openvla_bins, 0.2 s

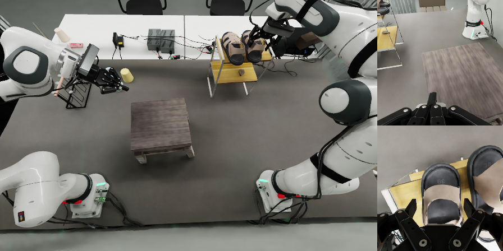R 373 -419 794, -15 41 90, -98 -18 -8, 88. L -278 -163 645, 76 32 56, -9 91 -40, 1. Camera 932, 2 -40 -92

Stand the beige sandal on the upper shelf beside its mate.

129 127 123 128 128 128 254 128 128 128 128 128 128 1
